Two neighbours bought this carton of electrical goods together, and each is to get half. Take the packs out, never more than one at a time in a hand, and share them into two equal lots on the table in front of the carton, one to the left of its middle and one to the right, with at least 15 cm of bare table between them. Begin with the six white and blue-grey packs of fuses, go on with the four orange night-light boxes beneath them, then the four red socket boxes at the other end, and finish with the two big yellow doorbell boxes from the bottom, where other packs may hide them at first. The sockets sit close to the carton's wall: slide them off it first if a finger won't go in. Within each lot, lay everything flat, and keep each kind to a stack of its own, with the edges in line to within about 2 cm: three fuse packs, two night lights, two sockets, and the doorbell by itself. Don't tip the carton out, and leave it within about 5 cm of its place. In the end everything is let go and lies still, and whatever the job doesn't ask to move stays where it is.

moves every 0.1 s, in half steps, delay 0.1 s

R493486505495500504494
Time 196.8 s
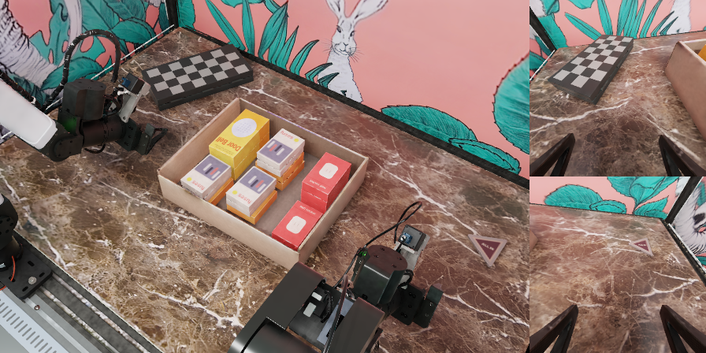C549 R562683359563549560573487433095 L432682450550548572578510439095

R485474510494500508494
R469430524484500517489
R455386542481502524489
R422386558474504532489
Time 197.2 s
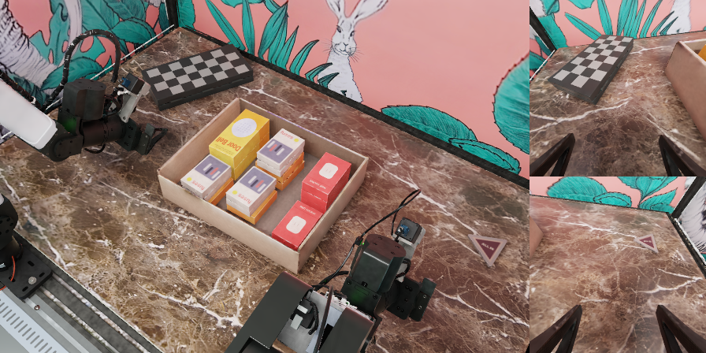C549 R559679362559555559575488436084 L432682450550548572578510439095

R390422553463506539494
R361494544450508544500
R355532534445512543500
R357546535446516537500
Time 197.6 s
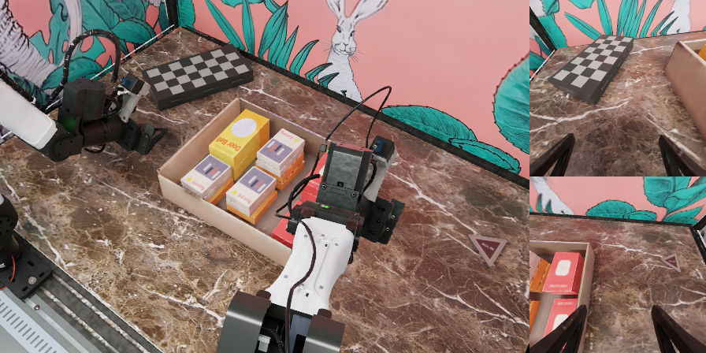C549 R540660380546567557581494441076 L432682450550548572578510439095

R362536538454518532500
R367516545461518527500
R370506549465516524500
R375506547464516526500
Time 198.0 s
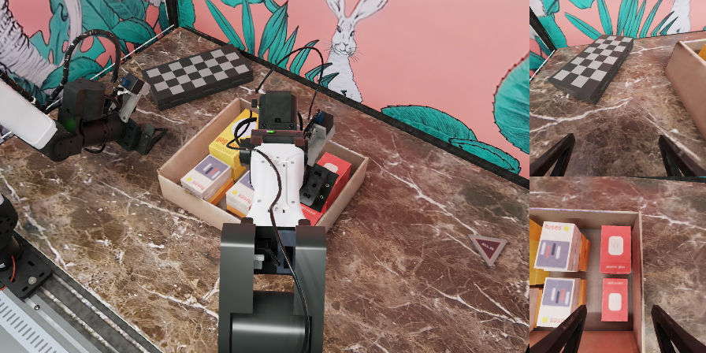C549 R514665393533585541582497443076 L432682450550548572578510439095

R378512542461514527500
R408520519466512521500
R437524496473510513500
R470520471478508504500
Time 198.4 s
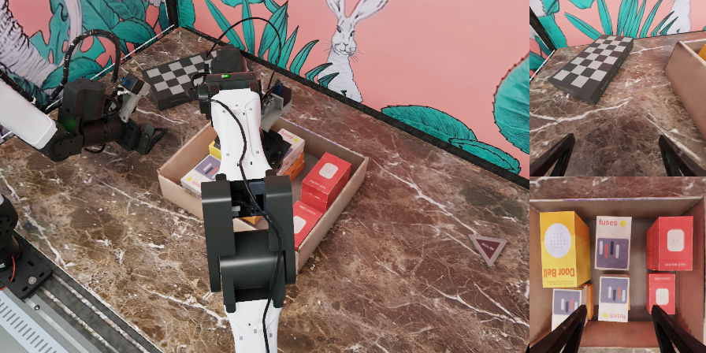C549 R495666406523592531581500441076 L432682450550548572578510439095

R490506472486508501500
R497500480491506500500
R499498486494504499500
R498496490
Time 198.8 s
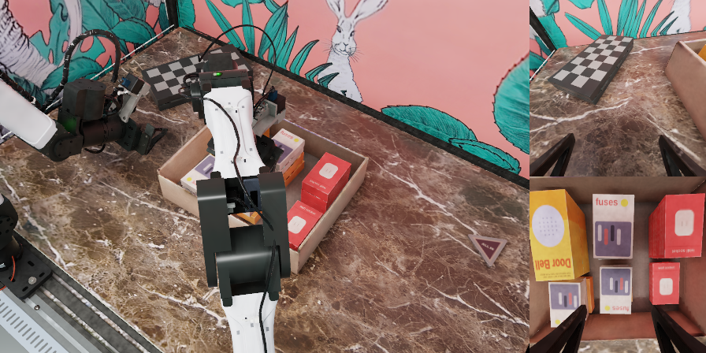C549 R493668403522594525579498439076 L432682450550548572578510439095

R498496490
R499498493
R499502493
R500504496
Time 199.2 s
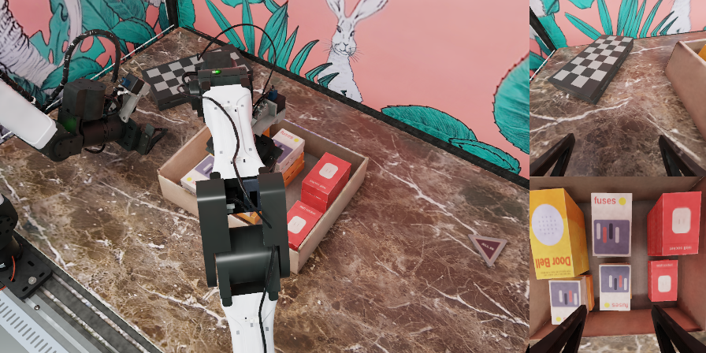C549 R493667402522595524578497438076 L432682450550548572578510439095

hold
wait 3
R502528510
R500558518
R498580521
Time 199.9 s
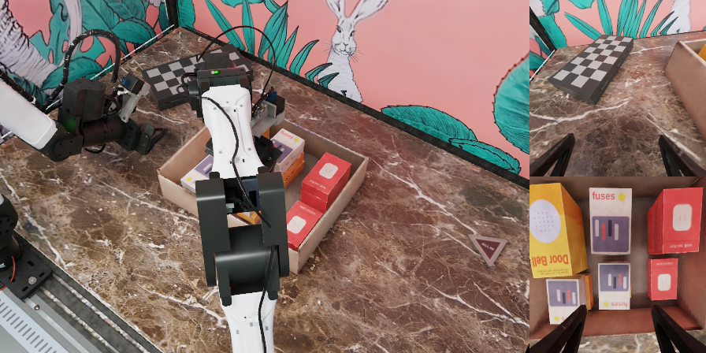C549 R492668402522595523578496438076 L432682450550548572578510439095

R500594518
R500574513
R500552513
R500524513509500500500
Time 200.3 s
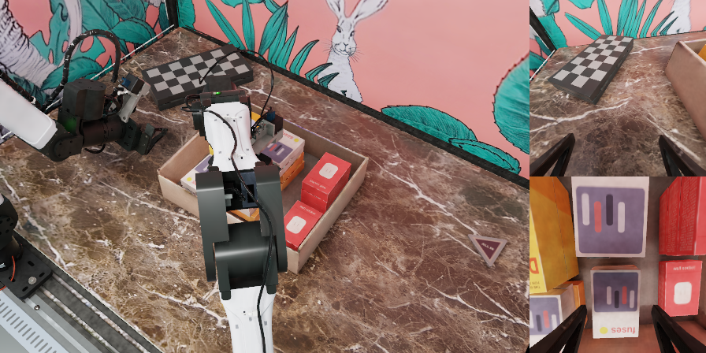C549 R492681403523595520578494438076 L432682450550548572578510439095

R501512512506500501500
R502508505
R503506504
R504506502
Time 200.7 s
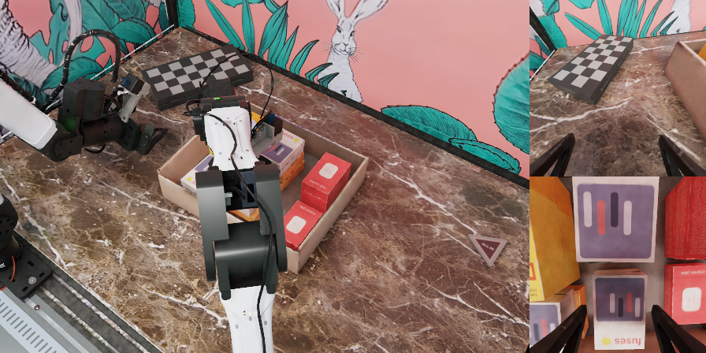C549 R492683405522595522578496438076 L432682450550548572578510439095

R502506501
R503506499
R504504497
hold
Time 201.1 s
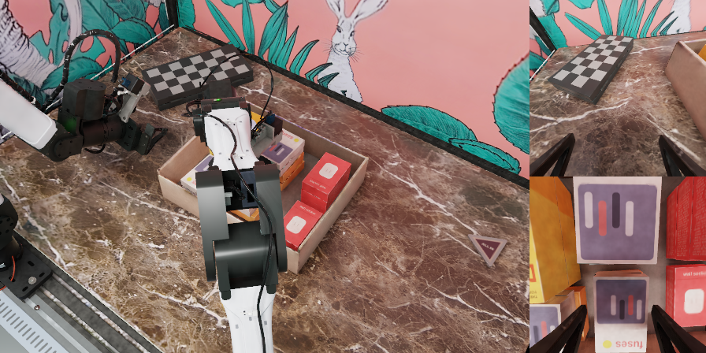C549 R492684405522595523578496438076 L432682450550548572578510439095

hold
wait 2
R501498498500500500494 L500500500500500500494
R500498500500500500494 L500500500500500500494
R500498500500500500489 L500500500500500500489
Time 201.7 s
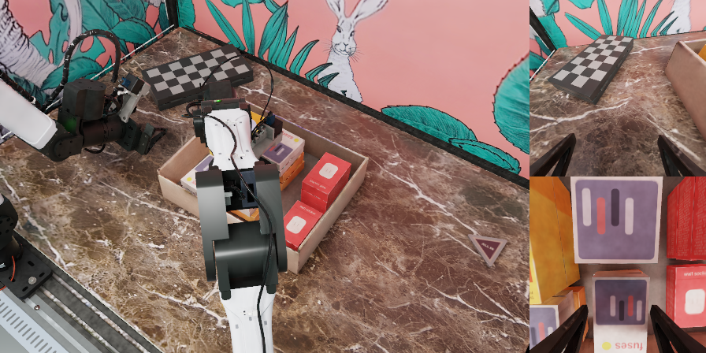C549 R492684405522595522578496438072 L432682450550548572578510439091

R500496500501500498489 L500500500500500500489
R500496500501500498489 L500500500500500500489
R500496500500500500489 L500500500500500500494
R502498501502500501489
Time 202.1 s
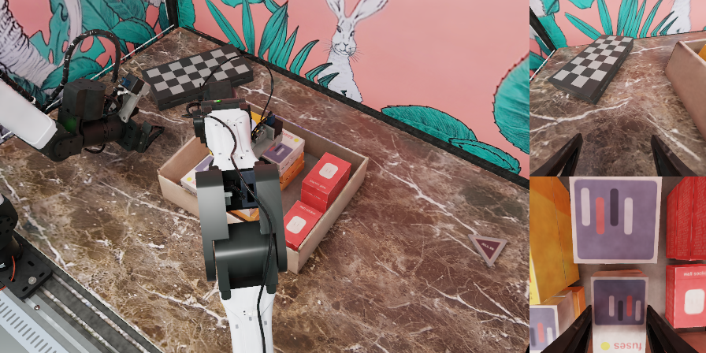C549 R492684405523595522578496438058 L432682450550548572578510439076

R500498500502500501489
R498498499502498501494
R498498499500498500494
R500498500500500500494 L505488496497500501500
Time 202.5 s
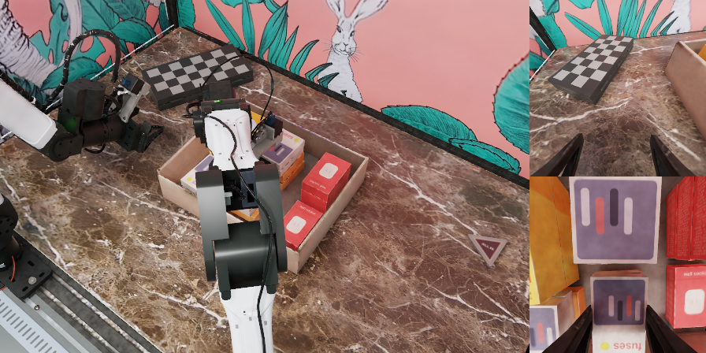C549 R492684405523595523578496438057 L432682450550548572578510439075

R500498500500500500504 L511474492494500503500
R500482500 L525436484487498507500
R500470500 L543394478482498509500
R501430489 L573382469473496513500
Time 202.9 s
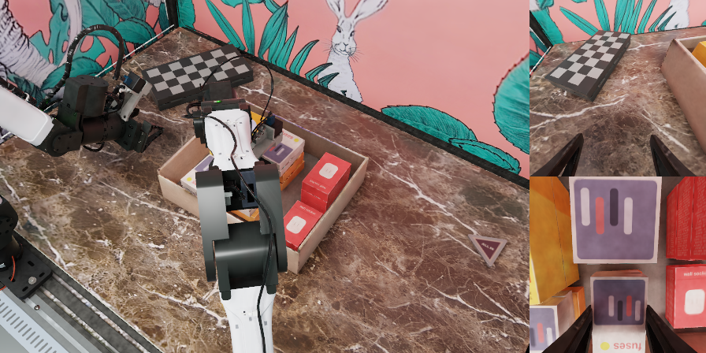C549 R492684405523595522578496438057 L434678448550552569577509437075

R504394480 L586404457462492521500
R515390433 L602468445453490529500
R527396385 L608516442450486535500
R529424343 L609546440454484535500
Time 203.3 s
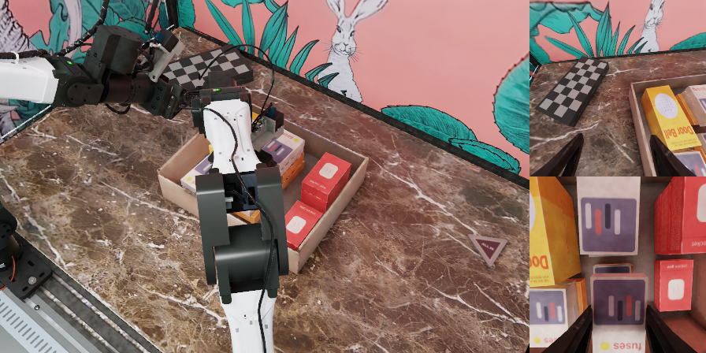C549 R493676399523595521578495438057 L456656443551560562575504434075

R525450341506498501500 L611542441463484532500
R508474353506498501500 L613520440471484525500
R490488361508498502500 L618506440476484519500
R472504381508500502500 L611506441478484520500
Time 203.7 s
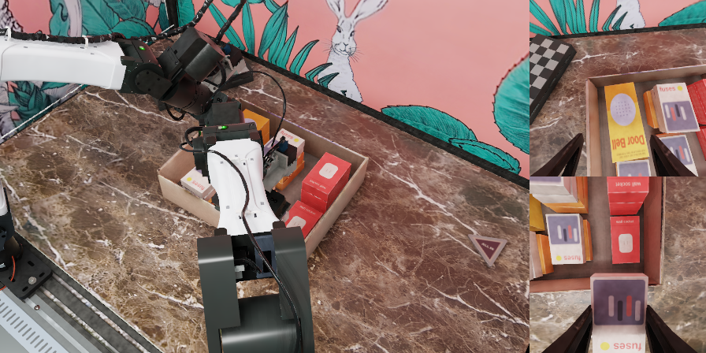C549 R497669370523595520579493439057 L480661433542577549575501434075

R460518393508502502500 L601512442477484522500
R471530435509504500500 L563520459483486520500
R485536472507508499500 L529524470491488518500
R498520504509508500500 L490522485495490518500
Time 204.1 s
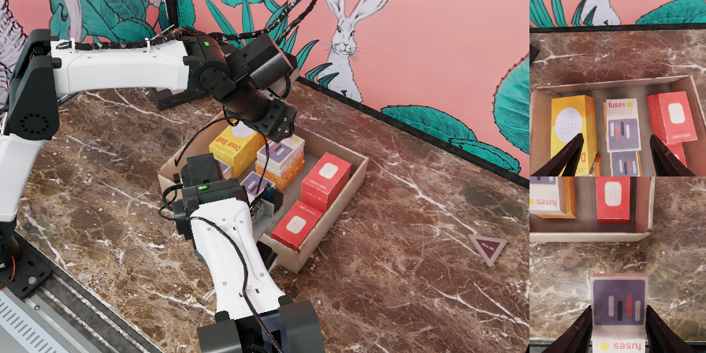C549 R492673351521596520581494442057 L501662425538583542577497436075

R501504516510508498500 L486508497501492512500
R498494517507506499500 L486500501502494508500
R501494512505504498500 L490498502503494506500
R500494509 L492496502503496506500
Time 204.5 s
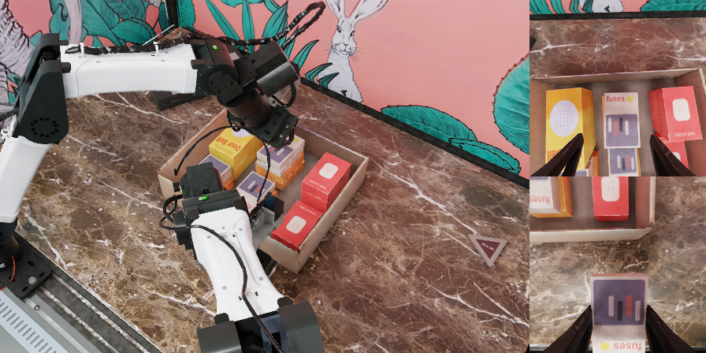C549 R492675351521595522580496440057 L501664423533585541579499438075

R500494509 L492496502504496505500
R501494507 L496496503
R499496506
R499496506
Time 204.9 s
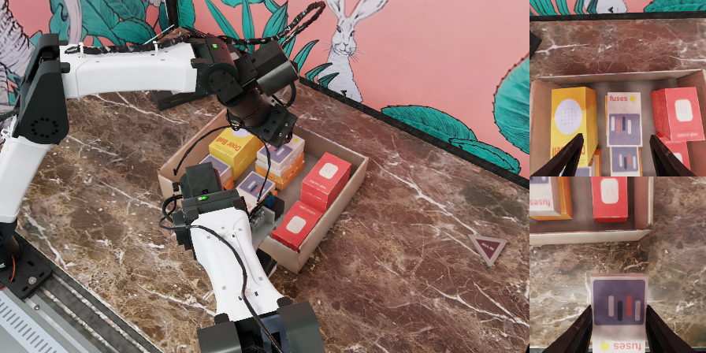C549 R492675351522595523579496439057 L500663424531585542580501439075

R499496506
R499496506
R498496504
hold
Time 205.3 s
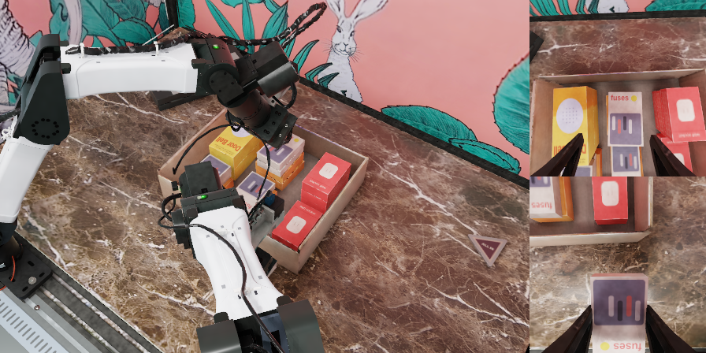C549 R492675352523595523579496439057 L500663424531585543580502440075

hold
hold
R502522501 L516522504
R503544504 L534542509
R504572505 L536560510
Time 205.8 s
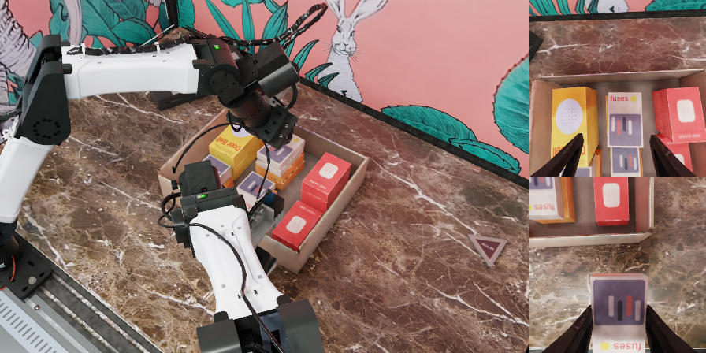C549 R492675353522594524579497439057 L501664424530585543580502440075

R509596500 L531564510
R509590500 L520548506
R506576506 L512536504
R504552509 L504526500
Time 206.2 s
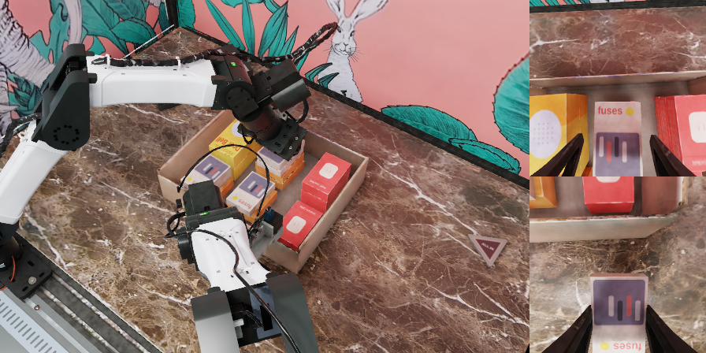C549 R492687353523595522579495439057 L505673425530585543580502440075

R504538505 L500522500
R505532498 L500512500
R507532495 L498514499
R507528490 L496514498
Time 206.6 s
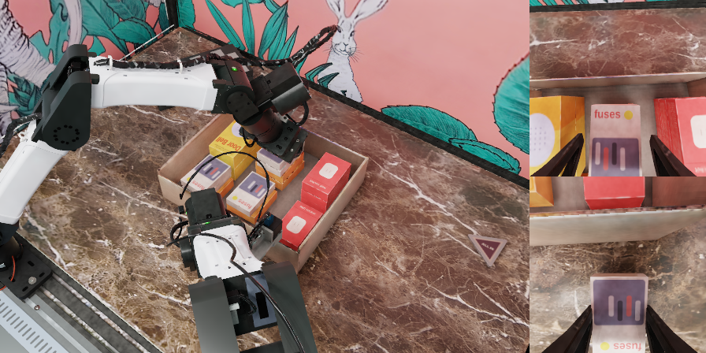C549 R492692355522594525579498439057 L505674425531585543580501440075

R508524489 L496514498
R509518487 L496510498
R508516484
R509516482
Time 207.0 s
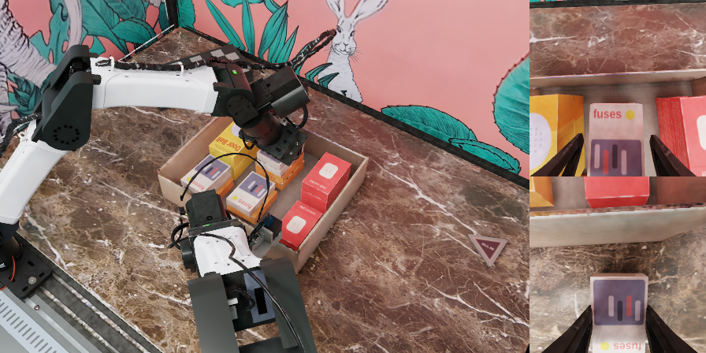C549 R491693356522594526579498439057 L505676425530585543580502440075

R509518482
R507514486
R504508493
hold
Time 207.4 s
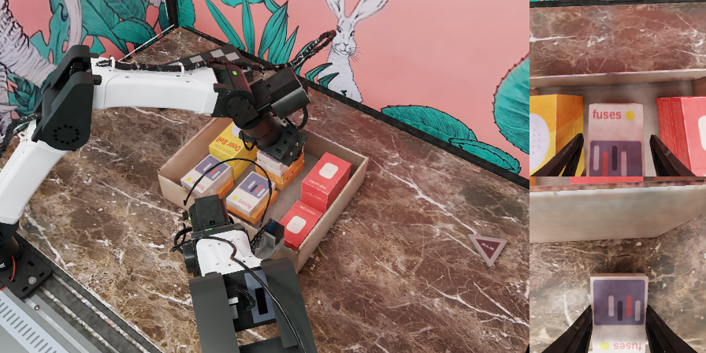C549 R493695354523594524579496439057 L505677425531585543580502440075

hold
hold
hold
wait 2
R498500499500500500519 L500496500498500499494
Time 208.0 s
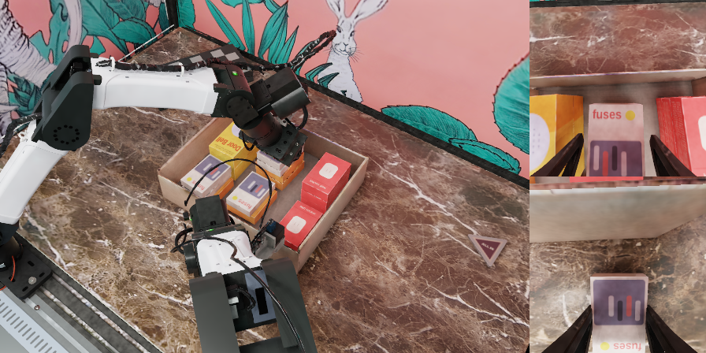C549 R493695354523594524579496439057 L505677425531585543580502440075

R498500499500500500519 L500498500498500499494
R498500499500500500512 L500498500498500499489
L500498500498500499489
L500496500498500499489
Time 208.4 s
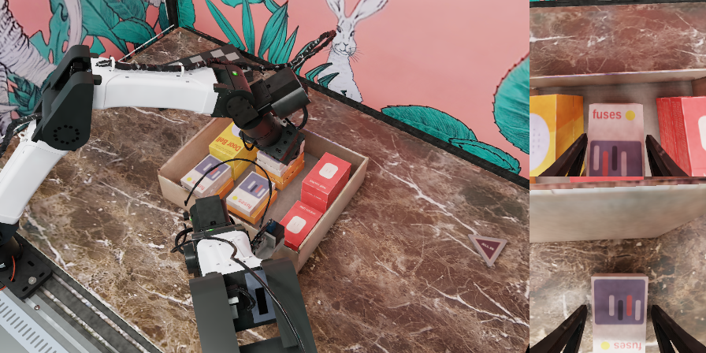C549 R493695354523594524579496439075 L505677425531585543580502440063

L500498500498500499489
L500498500498500499489
L500498500500500500489
L500498500500500500494
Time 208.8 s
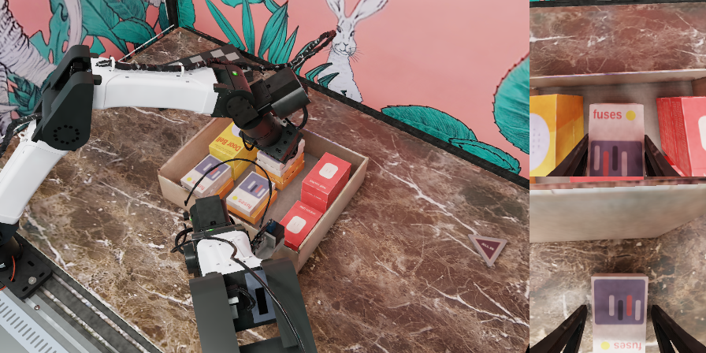C549 R493695354523594524579496439075 L505677425531585543580502440056

L500498500500500500494
L500498500500500500494
L500498500500500500504
L498484499
L496468498
R501484498 L464446488
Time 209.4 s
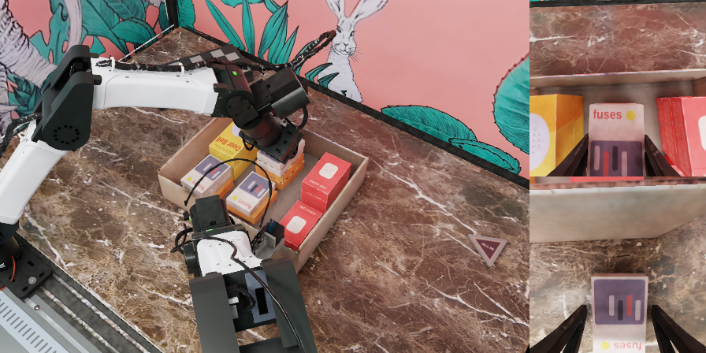C549 R493695354523594524579496439075 L505677425530585543580502440056

R501466498 L433426478
R501418498 L388426463
R499368506 L365434456503500495500
R511336540509500500500 L358458447504500493500
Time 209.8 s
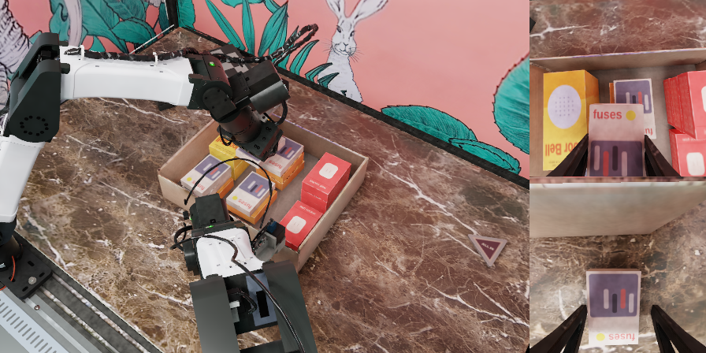C549 R493691353523595521579494439075 L491670420527587541580503439056

R527340555508500498500 L368476446505498491500
R553398587505498491500 L378486435506498489500
R572450613505494487500 L384488425506500489500
R566492641505490482500 L388486416507498490500
